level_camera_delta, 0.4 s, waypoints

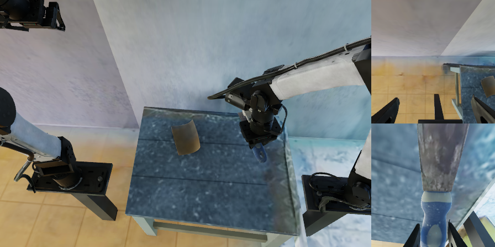R 179 711 394, 6 100 -4, 97 -5 23, 33. L -376 403 571, 6 88 46, 100 -2 -9, 92. Camera 1119, -4 83 55, 100 5 0

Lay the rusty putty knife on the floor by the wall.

R486486511504501505467 L500500500
